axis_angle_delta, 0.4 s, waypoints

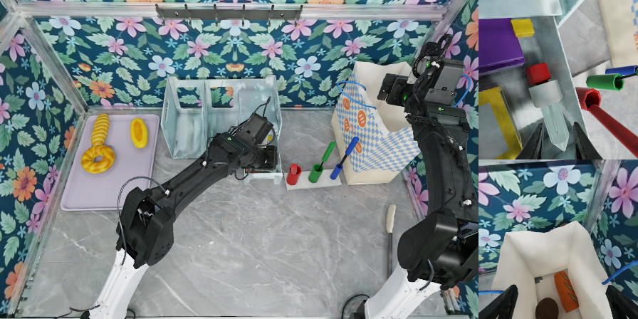R 557 -441 320, 87 -22 -45, -24 -97 1, 92. L 442 -105 119, 32 -51 -80, -27 -86 44, 30. Camera -5 -2 853, 53 -1 -85, 0 -100 1

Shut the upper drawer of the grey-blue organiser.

right position: -6.2 2.9 2.6; rotation: -0.09 -0.61 0.79 0.9; gripper: 9.3
left position: -1.6 2.9 4.8; rotation: 0.87 0.29 0.40 1.3; gripper: 3.0
